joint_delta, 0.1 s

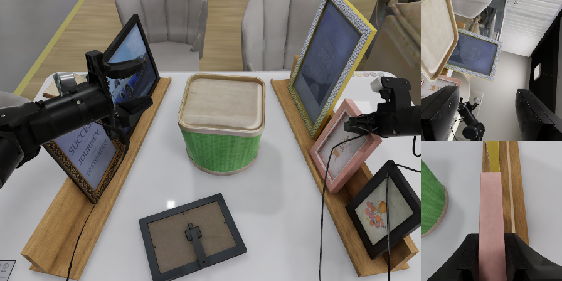R joints -15 111 -94 40 47 -39, 516 -331 174, 62 29 -73, 16 -95 -25, 19. L joints 0 92 -77 -91 45 -1, 450 132 356, 70 -70 -14, 20 1 98, 54. Camera 3 6 706, 67 1 -75, 0 -100 -1

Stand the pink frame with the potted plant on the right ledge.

R502497502487478503481 L500500500500500500501
